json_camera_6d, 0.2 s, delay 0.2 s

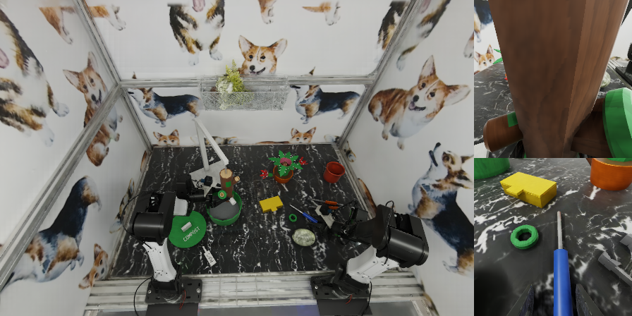R 343 284 919, -68 -9 73, 63 -58 52, 41. L -47 153 881, 99 -6 14, 14 73 -67, 51. Camera 893, -1 -66 -75
{"right": {"position": [0.343, 0.284, 0.919], "rotation": [-0.380, -0.808, -0.450, 0.629, -0.583, 0.515], "gripper": 0.041}, "left": {"position": [-0.047, 0.153, 0.881], "rotation": [0.063, -0.679, -0.732, 0.144, 0.732, -0.666], "gripper": 0.051}}

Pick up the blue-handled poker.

{"right": {"position": [0.348, 0.281, 0.920], "rotation": [-0.392, -0.802, -0.450, 0.636, -0.590, 0.498], "gripper": 0.042}, "left": {"position": [-0.047, 0.153, 0.881], "rotation": [0.063, -0.679, -0.732, 0.144, 0.732, -0.666], "gripper": 0.042}}
